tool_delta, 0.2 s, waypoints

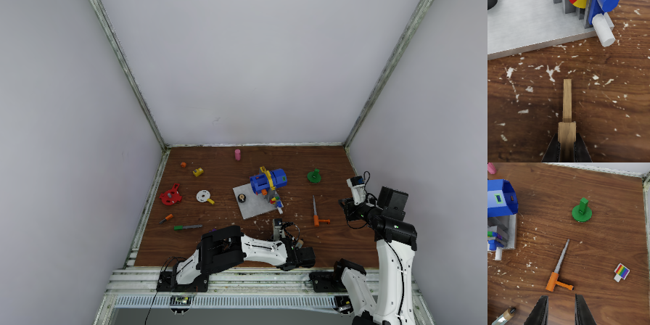R 372 670 358, -13 67 73, 99 1 17, 26. L 125 874 298, -4 70 71, 100 1 5, 13. Camera 910, -1 77 64, 100 2 0

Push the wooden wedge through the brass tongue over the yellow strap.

R500500500499500500501 L556539456481496502487
